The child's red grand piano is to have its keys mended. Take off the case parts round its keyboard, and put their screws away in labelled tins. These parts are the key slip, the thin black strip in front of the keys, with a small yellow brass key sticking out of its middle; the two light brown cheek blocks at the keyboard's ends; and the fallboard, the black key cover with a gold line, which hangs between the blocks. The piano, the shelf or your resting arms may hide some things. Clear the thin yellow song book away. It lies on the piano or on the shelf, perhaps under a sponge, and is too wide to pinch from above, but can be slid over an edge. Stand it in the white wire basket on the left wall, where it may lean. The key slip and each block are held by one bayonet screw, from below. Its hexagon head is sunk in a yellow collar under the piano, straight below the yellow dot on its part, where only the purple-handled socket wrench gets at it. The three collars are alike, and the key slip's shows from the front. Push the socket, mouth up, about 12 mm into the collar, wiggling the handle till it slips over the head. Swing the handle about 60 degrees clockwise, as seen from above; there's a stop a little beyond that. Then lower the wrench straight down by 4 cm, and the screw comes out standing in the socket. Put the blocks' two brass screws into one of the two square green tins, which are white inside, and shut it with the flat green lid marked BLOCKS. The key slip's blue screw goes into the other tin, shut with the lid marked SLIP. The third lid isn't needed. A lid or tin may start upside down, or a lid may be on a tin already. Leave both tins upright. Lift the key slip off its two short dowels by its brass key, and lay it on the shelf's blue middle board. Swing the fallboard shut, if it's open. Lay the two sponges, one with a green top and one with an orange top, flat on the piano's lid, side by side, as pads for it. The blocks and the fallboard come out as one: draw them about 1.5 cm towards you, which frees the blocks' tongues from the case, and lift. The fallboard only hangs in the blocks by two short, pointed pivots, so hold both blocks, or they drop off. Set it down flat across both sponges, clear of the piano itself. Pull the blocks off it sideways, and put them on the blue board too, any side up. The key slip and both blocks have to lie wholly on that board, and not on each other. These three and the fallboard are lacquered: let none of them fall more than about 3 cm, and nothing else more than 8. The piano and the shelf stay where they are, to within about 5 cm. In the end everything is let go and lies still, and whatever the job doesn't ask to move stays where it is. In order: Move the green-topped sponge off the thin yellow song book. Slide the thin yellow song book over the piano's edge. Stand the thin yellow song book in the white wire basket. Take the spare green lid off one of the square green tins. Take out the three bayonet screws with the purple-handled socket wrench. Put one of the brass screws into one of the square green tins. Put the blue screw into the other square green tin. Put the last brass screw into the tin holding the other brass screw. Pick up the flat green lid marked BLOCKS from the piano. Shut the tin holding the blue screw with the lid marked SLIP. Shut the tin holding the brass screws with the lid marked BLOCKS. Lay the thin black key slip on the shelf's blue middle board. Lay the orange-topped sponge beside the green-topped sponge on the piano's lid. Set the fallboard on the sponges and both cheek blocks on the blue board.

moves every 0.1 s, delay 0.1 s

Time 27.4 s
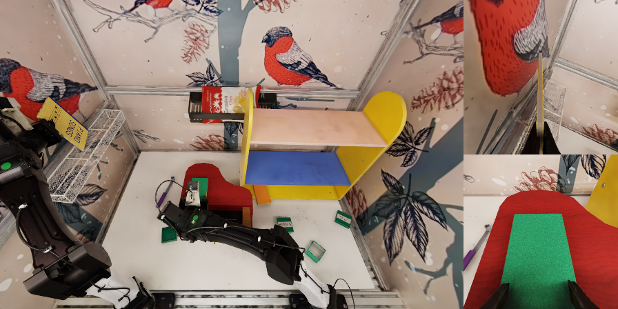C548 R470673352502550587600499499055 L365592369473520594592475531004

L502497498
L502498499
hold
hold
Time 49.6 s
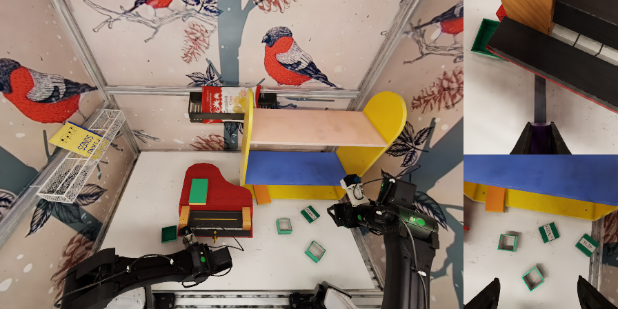C548 R595648327490582556598500517078 L468700309475582552590500543018

L493497506507507501490
L494499505507509500490
L494499505506510501490
L493499504506511502490
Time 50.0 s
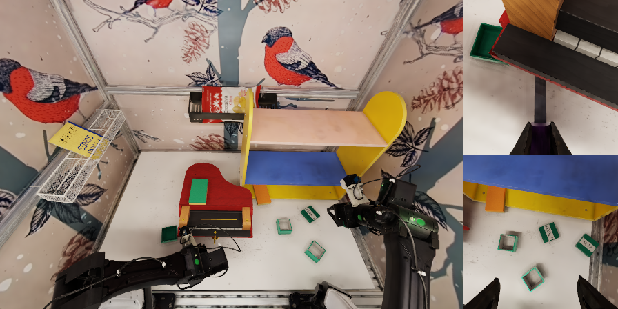C548 R595648327490582556598500517078 L466700309480581555593498538018

L492499504506512502490
L491499504505513502490
L491499504505514501490
L492499504504515501490
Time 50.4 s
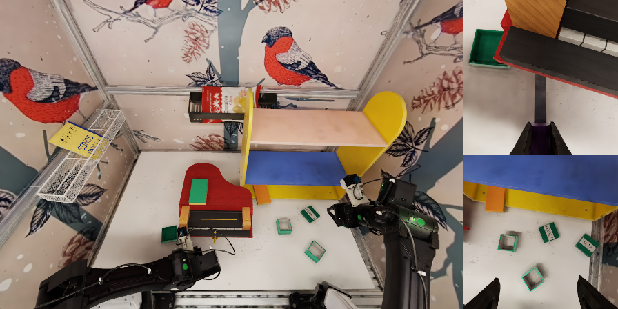C548 R595648327490582556598500517078 L464700308486581557596497528018

L492498505504516500490
L492498506505517500490
L491497507505518501490
L491496508506519501490
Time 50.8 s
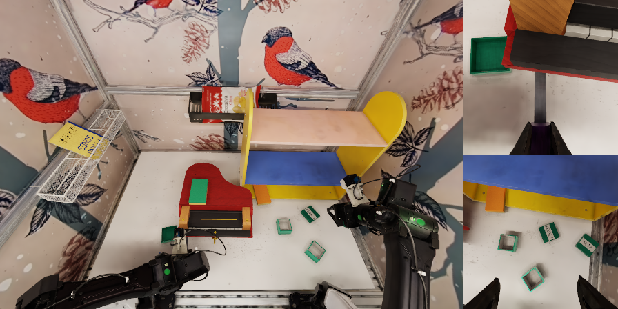C548 R595648327490582556598500517078 L459700307497581559600497509018

L491495510506520501490
L491494512507521500490
L492493514508520501490
L494492515509519501490
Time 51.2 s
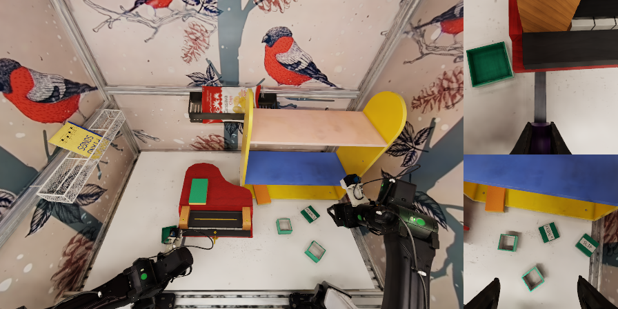C548 R595648327490582556598500517078 L455700307509581558599496489018

L493493514507517503490
L492495511505516503490
L494494512506515502490
L495494513507514501490
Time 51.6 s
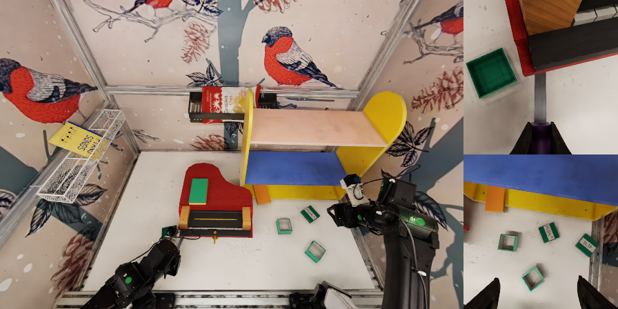C548 R595648327490582556598500517078 L450700307518581556596498472018

L497494513507513501490
L497494514507513501490
L498495514506512500490
L498496513506512500490
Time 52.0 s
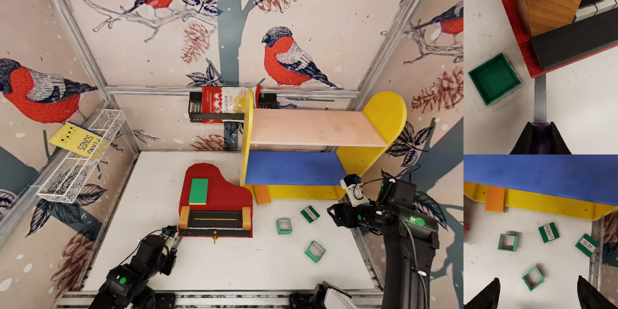C548 R595648327490582556598500517078 L448700308523581554592500461018

L499491515507511500490
L500487517508510499490
L500487517508510499490
L501487517507509499490
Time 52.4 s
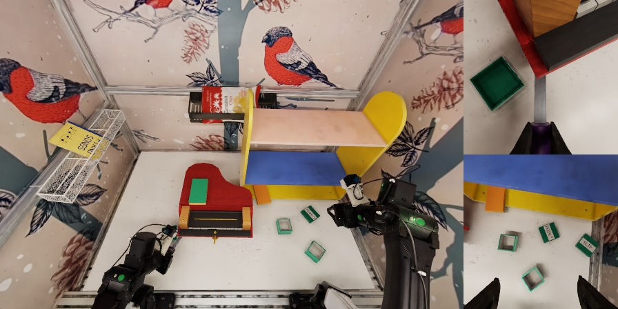C548 R595648327490582556598500517078 L446700309527581552588501453018

L501487517508509499490
L501487516508508499490
L501487516508507498490
L501487516508507498490
